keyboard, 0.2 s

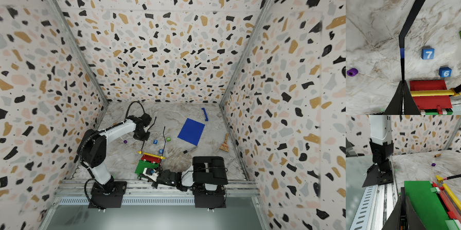R -141 789 188, -94 26 21, 22 1 98, 9. L -179 795 425, 5 100 7, 97 -3 -24, 4. Camera 872, 3 76 64, 100 -4 0

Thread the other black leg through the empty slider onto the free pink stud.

R> x9 L> f1 s2 x4
